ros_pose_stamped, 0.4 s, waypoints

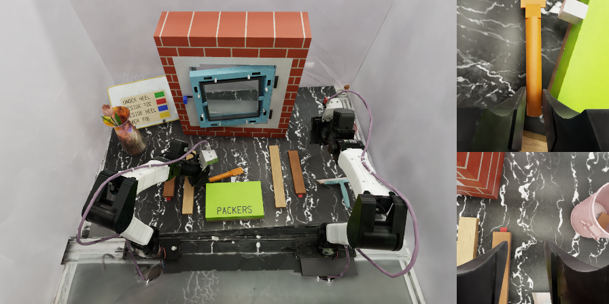R 381 -313 165, 81 6 -58, 7 -100 0, 44. L 260 112 43, 17 -72 -67, -93 -34 13, 18. Camera -179 -1 964, 52 3 -85, -1 -100 -4
right_pose: {position: {x: 0.3807, y: -0.3135, z: 0.1654}, orientation: {x: -0.889, y: -0.031, z: -0.457, w: 0.018}}
right_gripper: {position: 0.0444}
left_pose: {position: {x: 0.2596, y: 0.1122, z: 0.0427}, orientation: {x: 0.765, y: -0.502, z: 0.293, w: 0.278}}
left_gripper: {position: 0.0177}

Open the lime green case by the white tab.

right_pose: {position: {x: 0.3611, y: -0.2689, z: 0.1690}, orientation: {x: -0.927, y: -0.013, z: -0.376, w: 0.005}}
right_gripper: {position: 0.0452}
left_pose: {position: {x: 0.2772, y: 0.1154, z: 0.0847}, orientation: {x: 0.757, y: -0.438, z: 0.373, w: 0.309}}
left_gripper: {position: 0.0000}
